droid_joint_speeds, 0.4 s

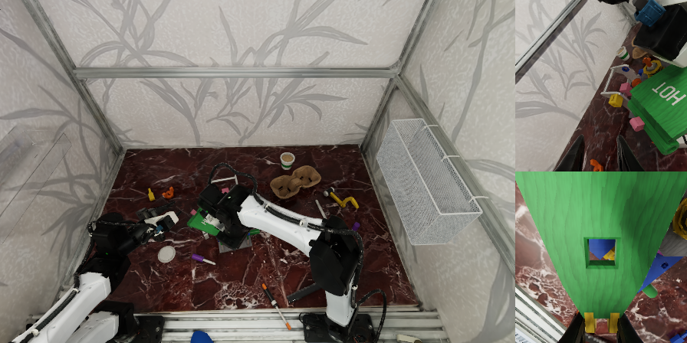R joints 55 107 92 -70 4 -4, 225 -7 140, 12 4 -99, 85 -53 8, 28. L joints -5 50 18 19 32 52, 289 179 209, 76 -62 -18, -54 -46 -70, 31. Camera -121 -72 892, 63 0 -78, -1 -100 0

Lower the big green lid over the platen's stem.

[-0.23, -0.16, -0.03, -0.05, 0.07, 0.03, 1.00, -0.28, 0.21, -0.06, 0.45, -0.21, 0.23, 0.66]
